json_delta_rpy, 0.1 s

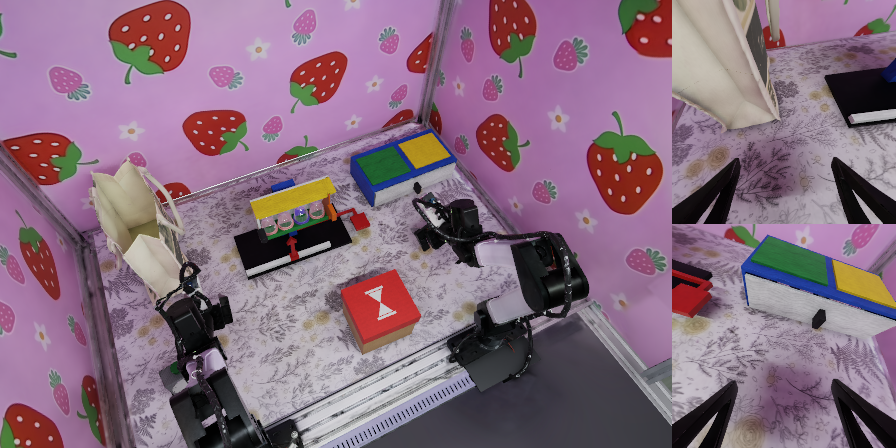R 338 -332 65, 82 2 -57, 17 -96 21, 94. L 365 310 81, 83 -9 -55, -15 -99 -7, 94. Camera -185 196 1096, 50 -24 -83, -43 -90 -1

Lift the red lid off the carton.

{"right": {"position": {"x": -8.9, "y": 6.9, "z": 1.9}, "rotation": {"roll": 0.3, "pitch": 1.2, "yaw": 4.0}, "grip": 0.92}, "left": {"position": {"x": -6.3, "y": -5.7, "z": 4.8}, "rotation": {"roll": 0.5, "pitch": 1.1, "yaw": -4.0}}}
